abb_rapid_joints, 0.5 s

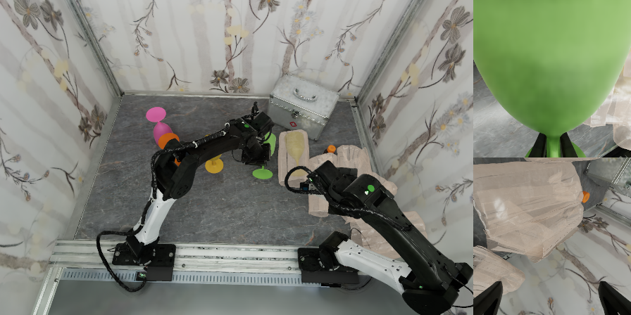R joints 41 47 59 -87 42 -45, 161 -311 236, 57 -39 -72, 78 -1 62, 89. L joints -47 128 108 -50 15 -44, 323 -90 87, 3 -41 -91, -10 -91 40, 14. Camera -190 9 951, 53 0 -85, 2 -100 1
T_ROB_R: MoveAbsJ [41.4,46.5,59.3,-87.4,42.4,-45.3], vmax, fine, tool0;
T_ROB_R: g_MoveTo 89.1;
T_ROB_L: MoveAbsJ [-46.7,127.7,108.3,-50.1,15.3,-43.8], vmax, fine, tool0;
T_ROB_L: g_MoveTo 14.4;

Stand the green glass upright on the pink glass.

T_ROB_R: MoveAbsJ [41.6,46.4,59.2,-87.4,42.4,-45.2], vmax, fine, tool0;
T_ROB_R: g_MoveTo 89.6;
T_ROB_L: MoveAbsJ [-46.6,126.6,107.3,-49.3,15.7,-43.8], vmax, fine, tool0;
T_ROB_L: g_MoveTo 0.0;
